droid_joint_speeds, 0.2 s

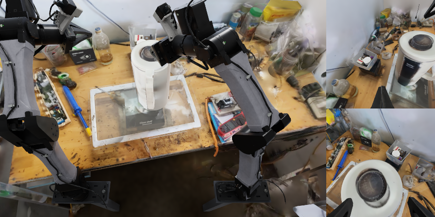R joints 39 111 142 -68 -1 -2, 382 0 401, 61 51 -61, 65 -76 1, 82. L joints 10 106 131 -73 56 50, 424 242 403, 50 -75 -43, -85 -51 -11, 0. Camera -127 9 903, 49 -1 -87, -1 -100 1

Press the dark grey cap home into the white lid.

[-0.44, -0.20, -0.31, 0.09, -0.56, -0.48, 0.11, 0.00, 0.00, 0.00, 0.00, 0.00, 0.00, 1.00]
